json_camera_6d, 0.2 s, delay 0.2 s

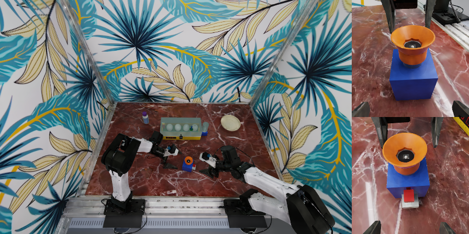R 149 276 826, -75 20 63, 32 -72 62, 64. L 13 255 864, 89 43 12, -29 75 -59, 90. Camera 889, 1 -62 -78
{"right": {"position": [0.149, 0.276, 0.826], "rotation": [-0.575, -0.667, -0.473, 0.320, -0.716, 0.620], "gripper": 0.064}, "left": {"position": [0.013, 0.255, 0.864], "rotation": [0.343, -0.493, -0.800, -0.289, 0.755, -0.589], "gripper": 0.090}}

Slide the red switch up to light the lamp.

{"right": {"position": [0.146, 0.277, 0.826], "rotation": [-0.547, -0.634, -0.546, 0.261, -0.749, 0.608], "gripper": 0.064}, "left": {"position": [0.013, 0.255, 0.864], "rotation": [0.343, -0.493, -0.800, -0.289, 0.755, -0.589], "gripper": 0.090}}
